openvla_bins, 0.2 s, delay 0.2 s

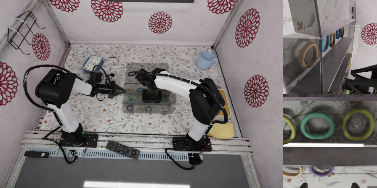R 55 48 851, -1 50 87, 100 3 -1, 45. L -106 -18 910, 94 10 32, 33 -49 -81, 0. Camera 831, 0 -50 -86

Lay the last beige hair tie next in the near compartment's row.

172 117 135 127 128 128 121 128 127 128 128 128 128 0
